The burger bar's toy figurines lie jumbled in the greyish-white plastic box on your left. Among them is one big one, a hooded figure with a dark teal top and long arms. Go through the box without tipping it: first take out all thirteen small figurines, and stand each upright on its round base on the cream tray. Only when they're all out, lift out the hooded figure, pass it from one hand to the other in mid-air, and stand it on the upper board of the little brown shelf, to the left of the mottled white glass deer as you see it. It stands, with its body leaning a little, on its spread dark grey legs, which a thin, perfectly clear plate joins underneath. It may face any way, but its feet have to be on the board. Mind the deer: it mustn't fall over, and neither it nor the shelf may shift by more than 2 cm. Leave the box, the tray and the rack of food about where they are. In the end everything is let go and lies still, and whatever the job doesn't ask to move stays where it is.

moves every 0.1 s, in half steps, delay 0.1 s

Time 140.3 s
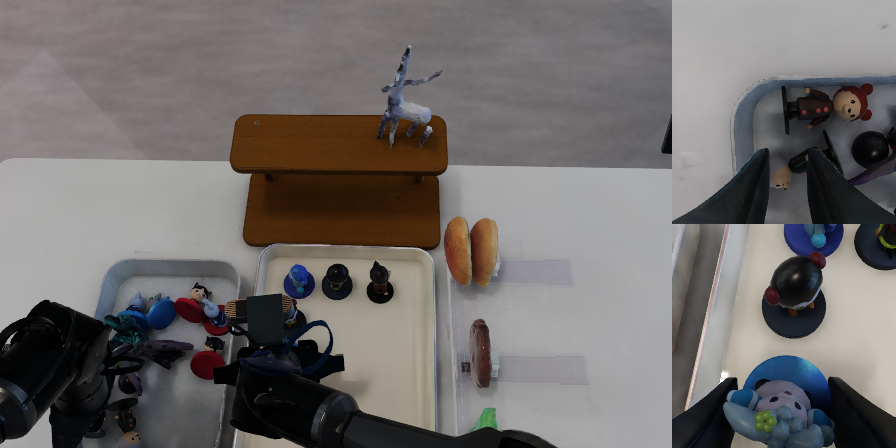C558 R472705328496587550600499509045 L416693306475597498508504600019

hold
R504510502494500500490 L494518500498496500500
R508520502488500501490 L488536501494490500500
R510532502486500503490 L482554501492488500500
R512540503488500501490 L482562505494488500500
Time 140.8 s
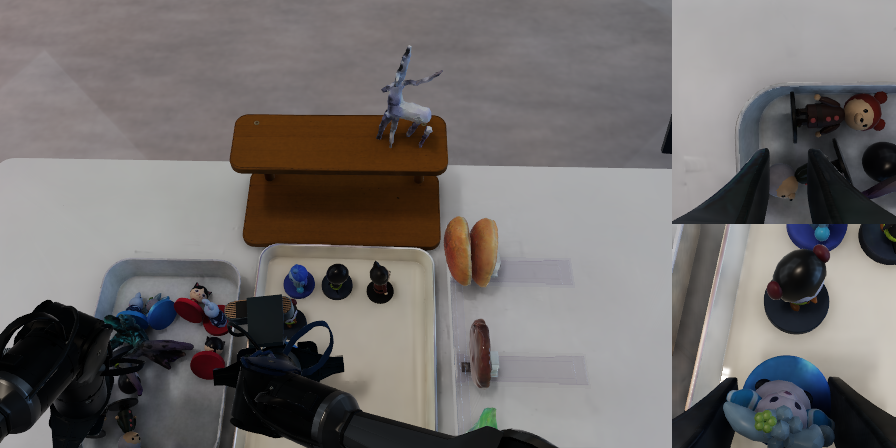C558 R472707328496588547600500509045 L415696305475596493505508600019

R510538505492502500490 L486556507498492500500
R508534504 L488548507
R506524502 L492532506
R506516502 L496522506
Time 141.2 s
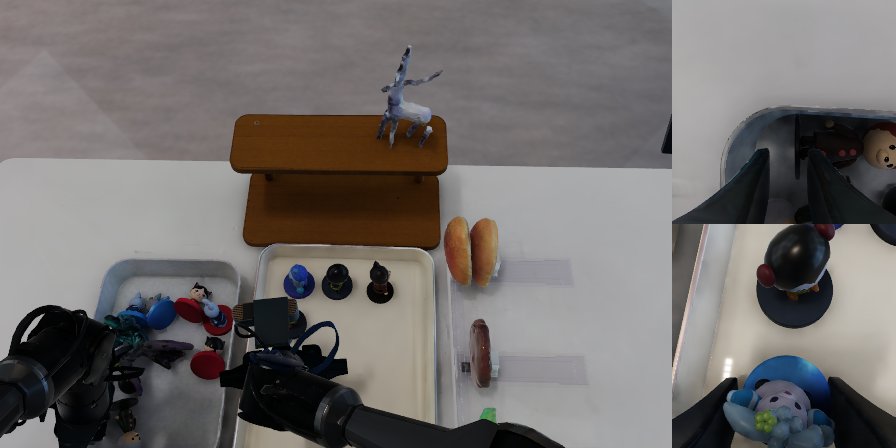C558 R473712328495589544600501509045 L412705305474596488500512599019

R506510504 L500512508
R506508504 L500506508
R506506504 L500502506
R506506504 L500502506
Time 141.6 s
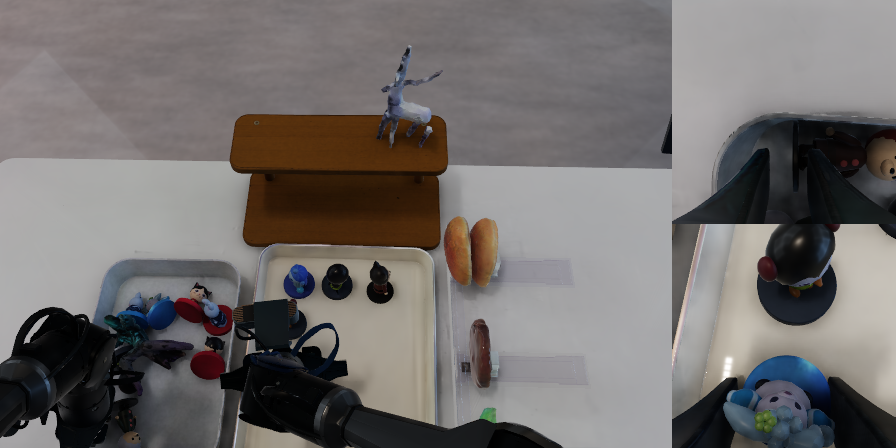C558 R473712328495590544600501510045 L412707305474596489500512599019

R506506504 L500502506
R504504502 L500502506
R502502500498500500516 L502502506504500498481
R500502498498500500516 L500502504504500498481
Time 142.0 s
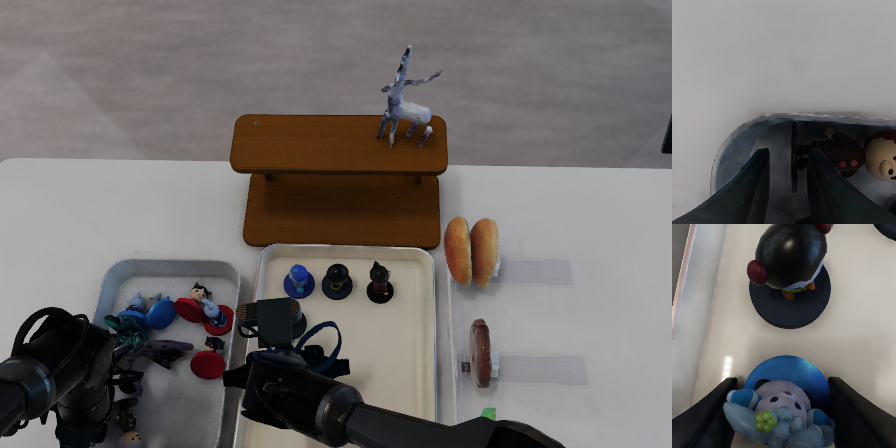C558 R474713328496590544600501509046 L412707305474596490500511599013

R500500500500500500513 L500500500500500500494
hold
hold
hold
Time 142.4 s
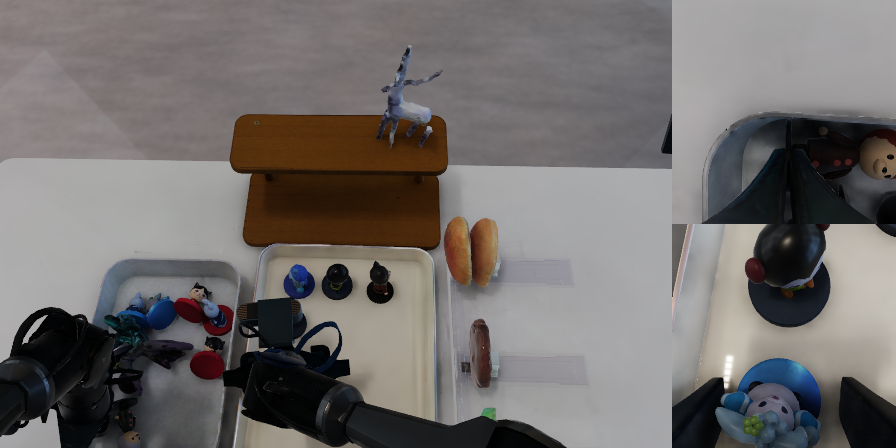C558 R474713328495590543600501508059 L412707306475596491500509600002

hold
R500494498 L502488498
R502488496 L504476500
R502474492 L506452500
R503462488 L510430503
R505446486 L519424511510504496499
R505438482498500500500 L527426515516510493499
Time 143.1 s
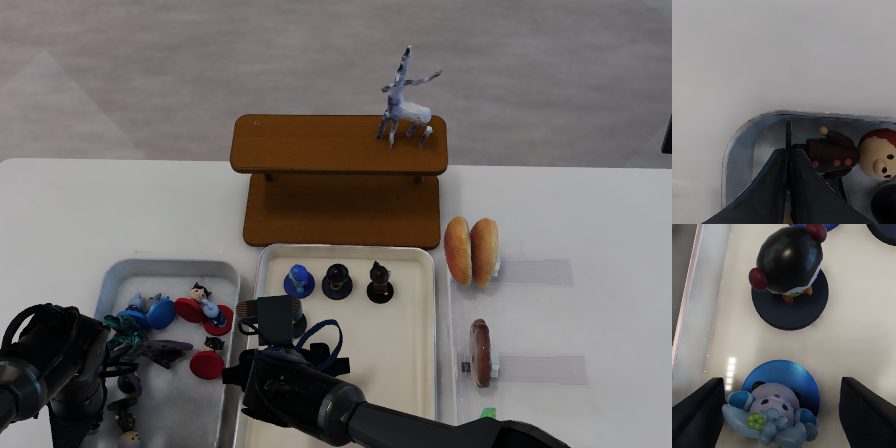C558 R474710328494590544600502508059 L412700306474596491500510600002

R505434484494502504491 L535444520525518489499
R505428490491502510491 L541458526531522486499
R506426504487504517495 L546468530537526484499
R511428513485506521500 L550474534539528484499
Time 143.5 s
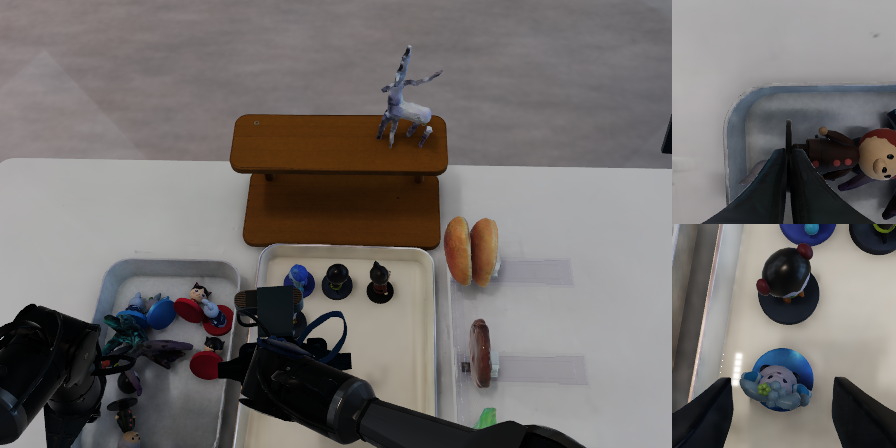C558 R474701326491591541600506507051 L416692308478597504508497600002

R515428523483508525500 L554474537541530484499
R515428523483508527500 L554474539541532484499
R513428523483504529500 L558472541541532482499
R511426521486502531500 L560472541541534482499
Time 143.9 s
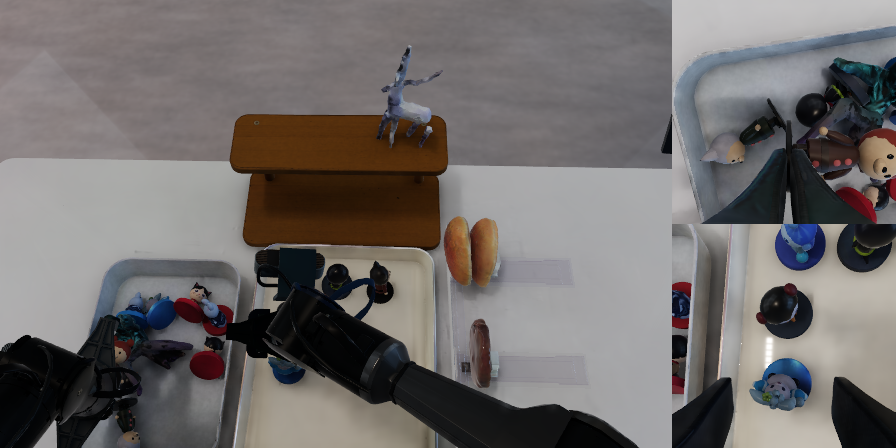C558 R476691331481592533598520500051 L422689312487595527523476594002

R509426522486500531500 L564470543543534484499
R509424522488500531500 L566470545543534484499
R509424522490498533500 L570470547541534484499
R509422520490498533500 L575470550541536484499
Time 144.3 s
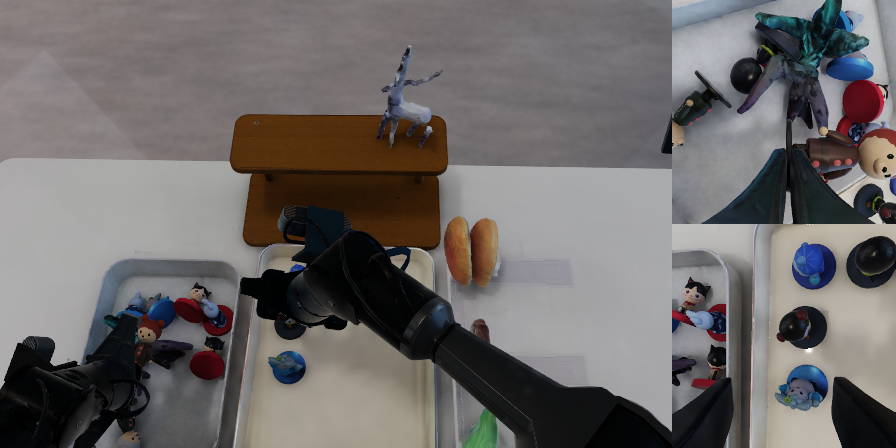C558 R478681336466590527593537496051 L431687317501588547536456582002

R507426520491496530500 L581470552541536486499
R505430516493496530500 L585472554541536486499
R498448508495494524500 L587478556539536486499
R492464502497492518500 L585482554535534488499
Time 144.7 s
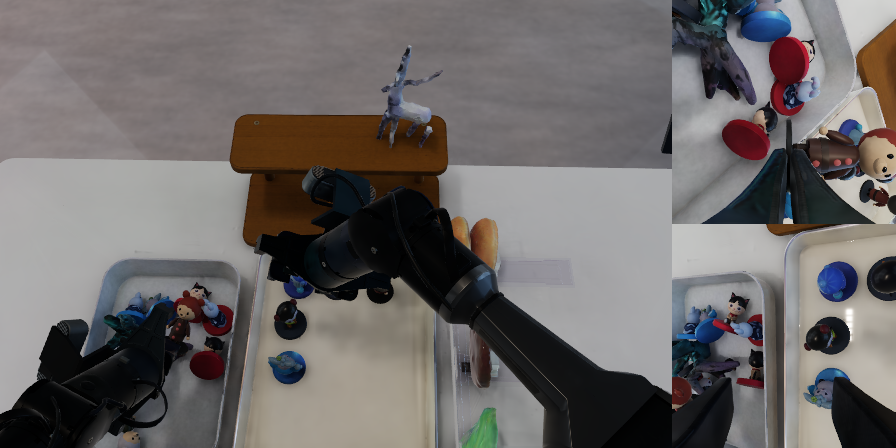C558 R479671340451584523585551493051 L442685325517577562546438564002

R490474497498492510500 L566484543530526491499
R488486493498494504500 L558486537526520491499
R490494493 L552488531522518493499
R490502493 L548488530520516493499
